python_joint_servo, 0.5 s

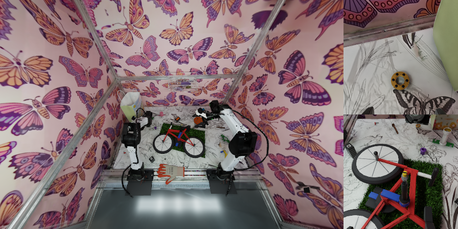R joints 7 102 94 -73 -60 -78, 331 -124 260, -1 88 -48, 100 1 1, 93. L joints -5 117 77 -37 -52 -72, 415 405 76, 20 77 -61, 96 -26 -1, 54. Camera -116 49 883, 64 1 -77, 0 -100 -2
right.servo_j([0.122, 1.772, 1.646, -1.266, -1.054, -1.365])
right.gripper.move(0.093)
left.servo_j([-0.082, 2.049, 1.345, -0.638, -0.907, -1.249])
left.gripper.move(0.054)

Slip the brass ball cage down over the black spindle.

left.servo_j([-0.072, 2.061, 1.288, -0.541, -0.898, -1.235])
left.gripper.move(0.055)
